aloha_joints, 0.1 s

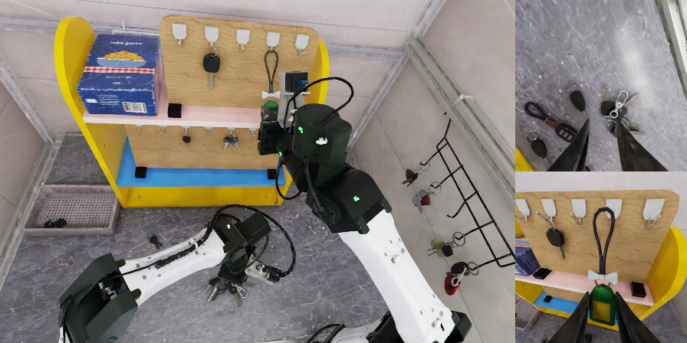R joints 34 90 112 -36 23 5, 404 -115 491, 96 18 -20, 18 -98 -1, 34. L joints -57 121 95 -55 12 57, 211 -86 79, -8 -26 -96, -91 42 -4, 33. Camera 1 2 861, 57 -16 -81, -9 -99 14
[-0.989, 2.109, 1.659, -0.957, 0.211, 1.002, 0.35, 0.590, 1.572, 1.961, -0.621, 0.396, 0.085, 0.37]

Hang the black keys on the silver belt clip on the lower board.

[-0.994, 2.113, 1.652, -1.028, 0.224, 1.021, 0.37, 0.582, 1.573, 1.958, -0.530, 0.385, 0.106, 0.31]
